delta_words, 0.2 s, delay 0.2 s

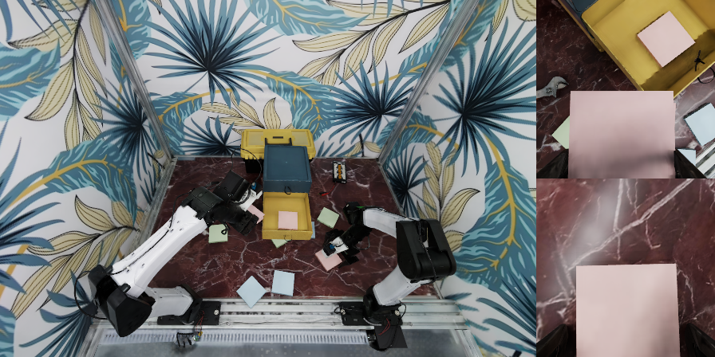R 275 862 329, -41 89 -22, -47 1 88, 93. L -60 653 371, 30 89 35, 76 1 -65, 76. Camera 877, 2 77 64, 100 -2 0

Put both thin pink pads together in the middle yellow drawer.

R away 1 tipaway 0 open 1 L right 83 down 31 away 39 tipaway 1 cw 41 tipright 1 close 11
